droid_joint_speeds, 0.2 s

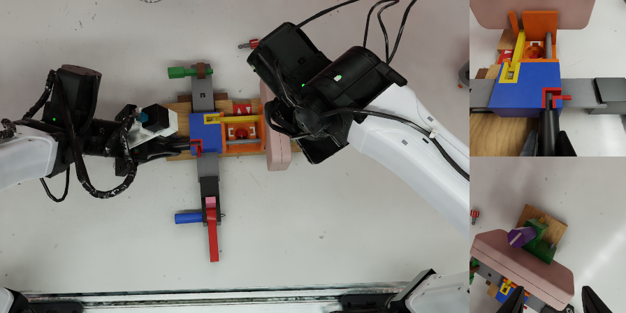R joints 39 91 82 -73 13 97, 265 -140 170, 26 -10 -96, -83 -53 -17, 53. L joints -20 101 41 2 53 51, 277 64 53, 5 -86 -50, -100 -6 1, 16. Camera 0 0 854, 31 -5 -95, -3 -100 4

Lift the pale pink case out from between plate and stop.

[0.49, -0.55, -0.73, 0.55, 0.48, -0.85, 0.42, 0.00, 0.00, 0.00, 0.00, 0.00, 0.01, 1.00]
